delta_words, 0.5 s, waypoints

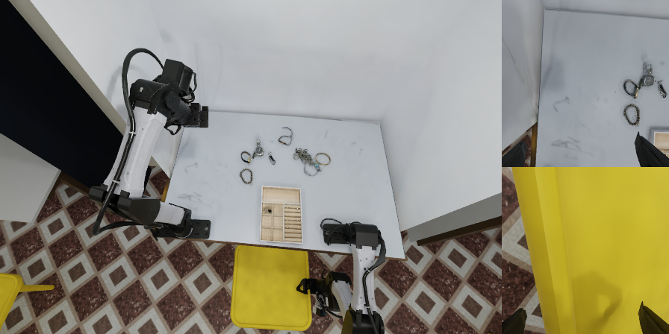R 258 1285 -4, -54 83 -13, -84 -53 10, 92. L -197 588 472, 1 89 46, 100 0 -2, 92. Camera 1635, -1 89 46, 100 1 0

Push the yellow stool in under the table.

R right 10 up 60 near 50 ccw 1 tipright 18 open 1 L right 0
